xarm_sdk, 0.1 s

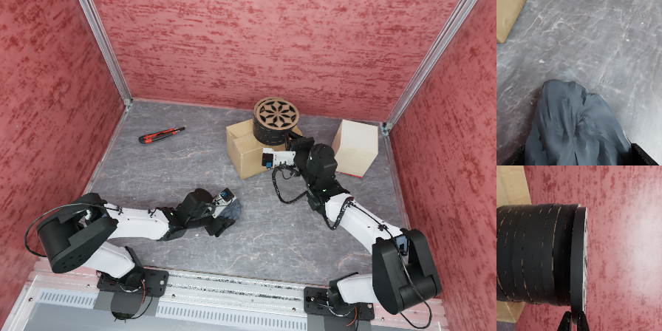R 405 -115 262, 90 42 -8, 8 3 100, 6. L 230 59 35, 48 -56 -67, -76 -65 0, 74. Camera -159 -31 904, 56 3 -83, 10 -99 3
right.set_servo_cartesian([405.5, -114.5, 262.0, 94.9, -0.2, 115.0])
right.set_gripper_position(58)
left.set_servo_cartesian([230.1, 58.6, 34.6, 180.0, -48.0, -49.3])
left.set_gripper_position(651)

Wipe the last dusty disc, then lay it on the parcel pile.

right.set_servo_cartesian([405.5, -114.5, 262.0, 94.9, -0.1, 115.0])
right.set_gripper_position(46)
left.set_servo_cartesian([226.9, 60.6, 25.2, 179.9, -46.6, -49.3])
left.set_gripper_position(285)
